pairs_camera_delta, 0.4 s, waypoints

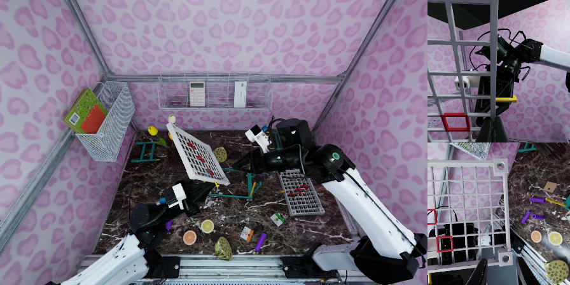R 77 75 567, -85 22 47, 51 24 82, 28. L -5 115 510, 82 -54 -17, 43 79 -43, 3. Camera 886, -1 -63 -77

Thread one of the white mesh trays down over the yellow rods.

R: grip=+1 | L: position x=+0 y=+8 z=-20 rotation rx=+2.4 ry=+6.7 rz=-0.2 grip=-3
